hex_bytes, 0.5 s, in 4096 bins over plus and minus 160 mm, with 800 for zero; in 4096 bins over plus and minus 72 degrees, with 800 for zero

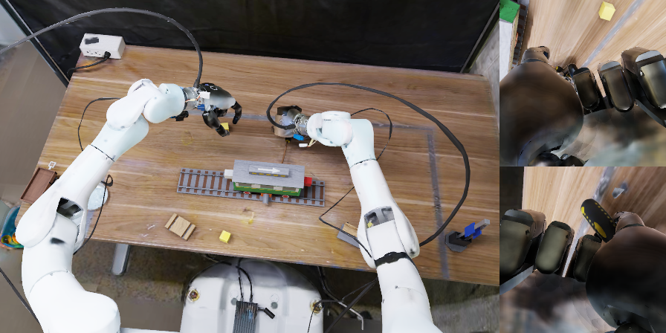R 133 1099 666, 19 94 30, 89 -4 -44, 24, tips 36 -140 242, 37 -175 243, 32 -137 144, 51 -142 133, 63 -144 118. L -56 956 585, 17 97 -18, 40 10 91, 33, tips -43 144 235, -43 188 236, -17 148 143, 1 156 132, 19 161 122. Camera 1135, 0 90 44, 100 0 0

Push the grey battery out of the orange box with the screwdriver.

A98CF391B7EC80E954E288008008008008008008008008008008008008008008005065588DC6AAA2AAB5A93800800800800800800800800800800800800800800800
